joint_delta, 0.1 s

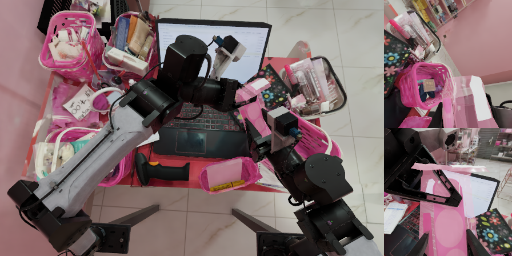R joints 28 59 40 6 1 -1, 332 -138 275, 87 44 -21, 46 -89 2, 44. L joints -37 116 110 -23 46 -36, 372 -121 300, 6 -94 -34, -52 -32 79, 10. Camera 170 -7 735, 28 3 -96, 4 -100 -2

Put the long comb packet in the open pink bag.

R499501502504498508494 L501499502503514502494
